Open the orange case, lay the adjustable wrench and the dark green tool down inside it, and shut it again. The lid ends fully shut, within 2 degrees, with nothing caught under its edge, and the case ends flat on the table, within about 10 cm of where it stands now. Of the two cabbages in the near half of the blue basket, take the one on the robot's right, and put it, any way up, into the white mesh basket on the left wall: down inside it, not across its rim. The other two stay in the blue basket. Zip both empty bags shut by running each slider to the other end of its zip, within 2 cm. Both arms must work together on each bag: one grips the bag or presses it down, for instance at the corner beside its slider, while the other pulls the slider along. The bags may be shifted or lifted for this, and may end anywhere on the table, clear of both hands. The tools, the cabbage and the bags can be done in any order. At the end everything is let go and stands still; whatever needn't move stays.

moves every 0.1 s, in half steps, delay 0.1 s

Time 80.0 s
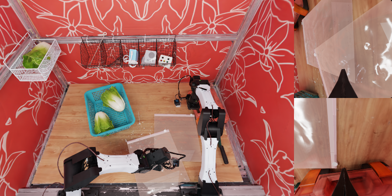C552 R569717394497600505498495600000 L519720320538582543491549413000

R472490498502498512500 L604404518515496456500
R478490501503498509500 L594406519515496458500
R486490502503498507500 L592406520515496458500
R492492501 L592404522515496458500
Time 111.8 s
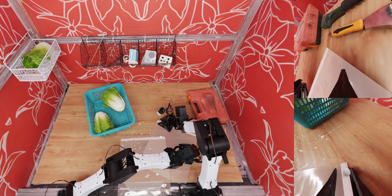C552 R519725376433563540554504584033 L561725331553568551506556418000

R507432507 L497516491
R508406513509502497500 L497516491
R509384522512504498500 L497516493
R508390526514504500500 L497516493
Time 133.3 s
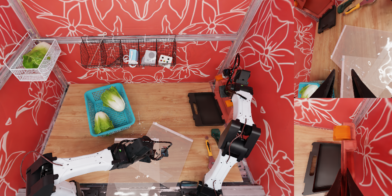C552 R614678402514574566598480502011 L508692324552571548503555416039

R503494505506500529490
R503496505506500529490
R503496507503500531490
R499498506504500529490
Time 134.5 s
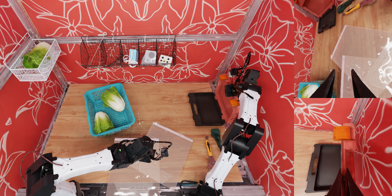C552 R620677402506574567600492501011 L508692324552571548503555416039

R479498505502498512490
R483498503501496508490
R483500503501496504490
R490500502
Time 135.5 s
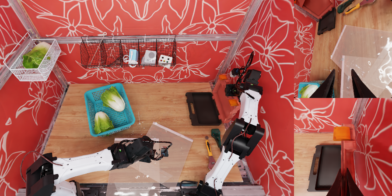C552 R618677402500573568600500500015 L508692324552571548503555416039

R502500498499498494527
R519500495499504492500
R530500492499506492500
R527496494499506492500
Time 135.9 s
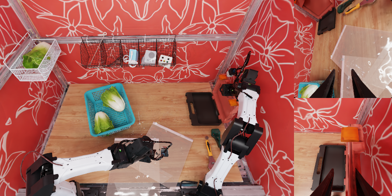C552 R614678403496574568600502503046 L508692324552571548503555416039

R523492497501504492500
R519466495501504492500
R515438492501502494500
R509414491
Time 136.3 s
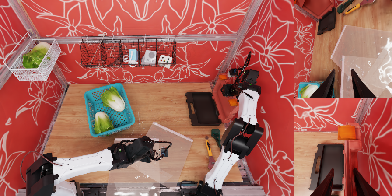C552 R616677402499574567600500501046 L508692324552571548503555416039

R504412490
R498432484493500503500
R497452479489500506500
R466490470485500506500
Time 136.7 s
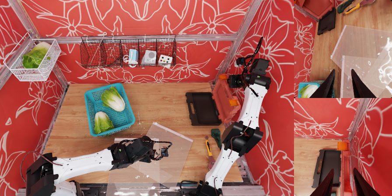C552 R618657403503569573600495501046 L508692324552571548503555416039

R435522462481502505500
R416536455481502503500
R405490471499502494500
R408456482512502488500
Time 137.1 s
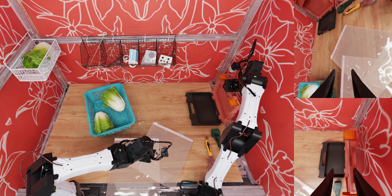C552 R610665396500579561600499502046 L508692324552571548503555416039

R419448486514506486500
R435470474512508490500
R445496461507508495500
R453512452504508499500
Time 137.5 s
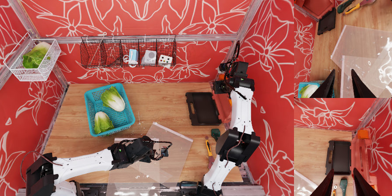C552 R596664392503578562600493504046 L508692324552571548503555416039

R467514448504508501500
R478514448506506503500
R485520443505506505500
R490508462508504503500
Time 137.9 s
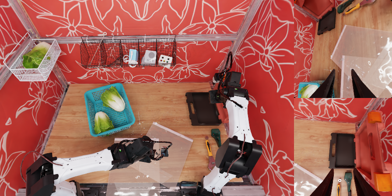C552 R591671382504581558600494502046 L508692324552571548503555416039

R492512460507502505500
R494516459507502505500
R493530442505502509500
R492514458505500507500
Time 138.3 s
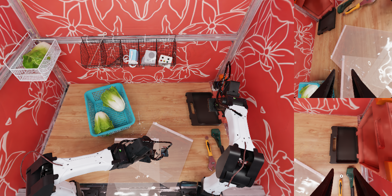C552 R589678373503583556600496501046 L508692324552571548503555416039

R496512459505500505500
R500516458505498505500
R503534440501498506500
R501520456501496504500
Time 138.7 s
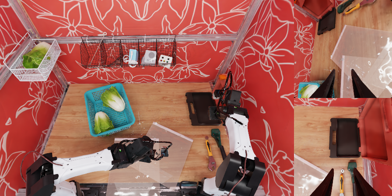C552 R590684364502584554600498499046 L508692324552571548503555416039

R504518458501496504500
R511522457502494502500
R517536440497496504500
R511524455500494502500
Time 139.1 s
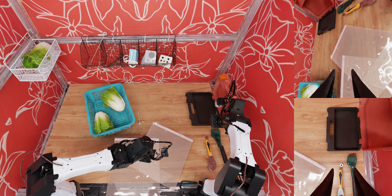C552 R593691355501586551600500498046 L508692324552571548503555416039

R510520459500492502500
R515524456500492500500
R523534443498494502500
R513524455498494502500
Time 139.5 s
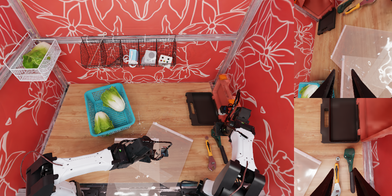C552 R597697346501588547600500497046 L508692324552571548503555416039

R512522459500492502505
R513526455498490502505
R517536444496492501500
R511528455498492502500
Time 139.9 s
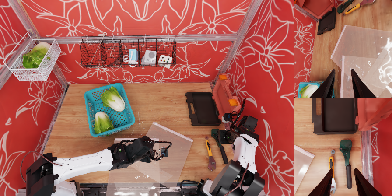C552 R602703338501590543600500497051 L508692324552571548503555416039

R505522464500490502500
R504514472502490500500
R504514474502492502500
R501514478502494502500
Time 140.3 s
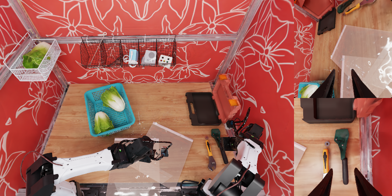C552 R605708331501592540600500498051 L508692324552571548503555416039

R498510484502494502500
R496510485501494504500
R496508487501494504500
R496510489501496504500
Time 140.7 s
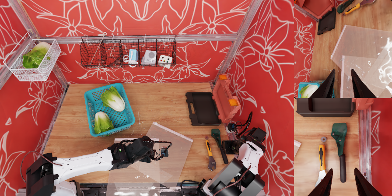C552 R607710328501592539600499499051 L508692324552571548503555416039

R494512489501496506500
R492512489499496506500
R491510493501496506500
R488508496501496506500
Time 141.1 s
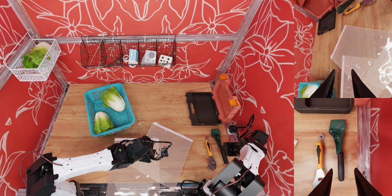C552 R608711326502592539600498499051 L508692324552571548503555416039

R486508498501496508500
R486506500501498508500
R486506500501498508500
R486504500501498508500
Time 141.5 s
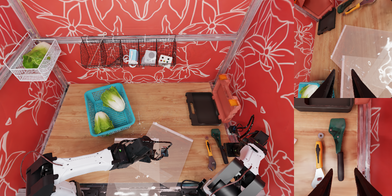C552 R609711326502592539600498500051 L508692324552571548503555416039

R488504498501498506500
R488504498
R492504497
R494500497
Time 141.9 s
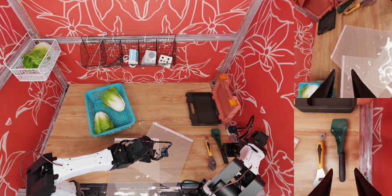C552 R607712326500592539600500501051 L508692324552571548503555416039

hold
hold
hold
hold
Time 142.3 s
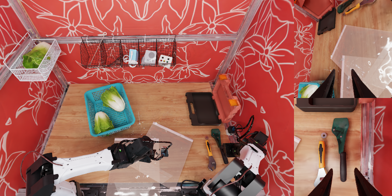C552 R607712325498592539600501501051 L508692324552571548503555416039

hold
R500520510
R499538518
R499542520
R503540523
R510530526
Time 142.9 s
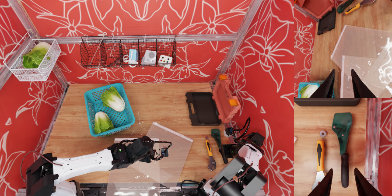C552 R605717326496593538600503502051 L508692324552571548503555416039

R512526526503502494500
R511520522
R509516518
R508516515
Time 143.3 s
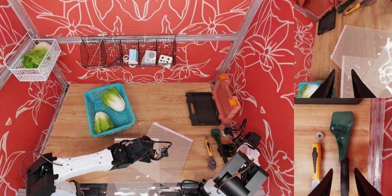C552 R606721328497592539600503503051 L508692324552571548503555416039

R506518515
R506520513
R506520513
R506518513
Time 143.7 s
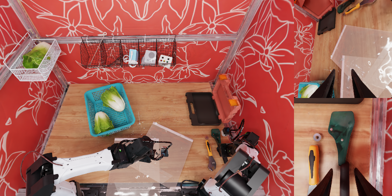C552 R606723330497592539600502503051 L508692324552571548503555416039

R506512511
R507506509
R507504505
R505504505
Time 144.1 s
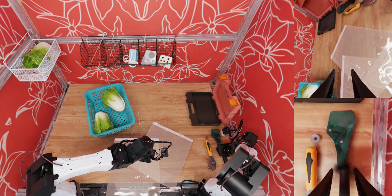C552 R606725330497592540600502503051 L508692324552571548503555416039

R506504503
R506504503
R504504503
R504504501
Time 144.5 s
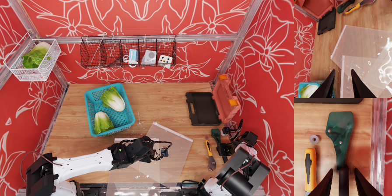C552 R606725331498592539600501502051 L508692324552571548503555416039

hold
hold
hold
hold
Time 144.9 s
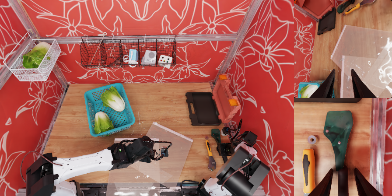C552 R607725331499592539600501501051 L508692324552571548503555416039

hold
R500500500500500502460
R498500500500500502460
R500500500500500500468
R500498500500500500479
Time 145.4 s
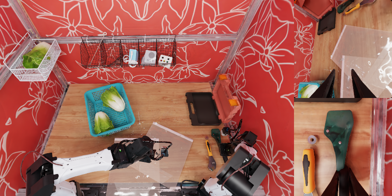C552 R607725331499592539600501501023 L508692324552571548503555416039

R500498500500500500479
R500500500500500500479
R490466496
R483436495
R473402502
R471378516507500497490
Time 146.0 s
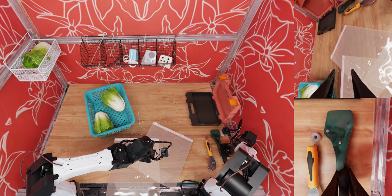C552 R604723329497593536600503501023 L508692324552571548503555416039

R478386553511500496490
R481408574510502498490
R481434582508502499490
R487450587506504499490
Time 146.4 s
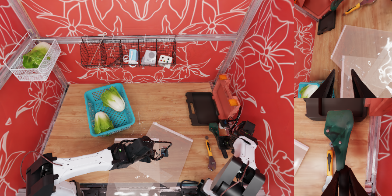C552 R599710335497593536600501504023 L508692324552571548503555416039

R492456594507506497490
R494454602511506496490
R503456610513506492490
R511458611516506488490
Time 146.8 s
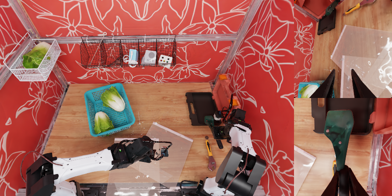C552 R596708347496595532600503504023 L508692324552571548503555416039

R517462614516506486490
R522466617517504484490
R528466622517504480490
R531468624519502479490
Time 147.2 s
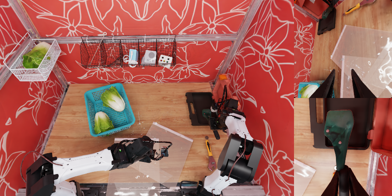C552 R596709360500595530600499504023 L508692324552571548503555416039

R533468625519502479490
R533466625519500479490
R531466624519500479490
R530470622519500479490
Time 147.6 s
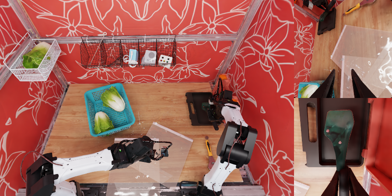C552 R599711375506595530600492504023 L508692324552571548503555416039

R528474620519500479490
R528476608519500481490
R527492587519502485490
R528504569518502487490
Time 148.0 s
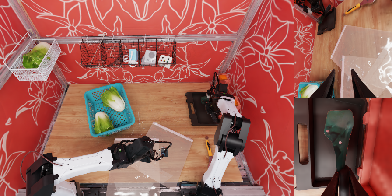C552 R602714388512594531599485506023 L508692324552571548503555416039

R527514559518502491490
R527516559520502491490
R524510554522500491490
R521506548522500491490
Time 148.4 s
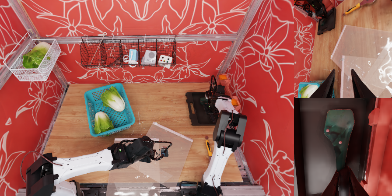C552 R603721392514594531599484506023 L508692324552571548503555416039

R517502535515500492490
R514498526513500494490
R513496520509500495490
R511496518509500495490
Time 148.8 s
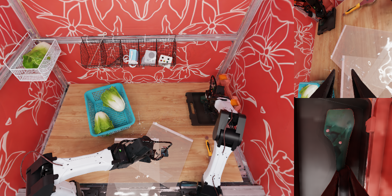C552 R604723395515592535598482505023 L508692324552571548503555416039

R510494516507500495515
R509496518507500495515
R510494516507500495513
R507498507
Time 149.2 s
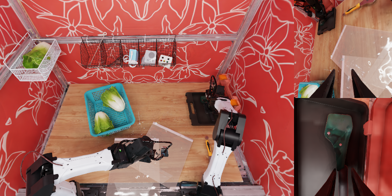C552 R605722397516591538598481504036 L508692324552571548503555416039

hold
hold
R496458499
R490416498
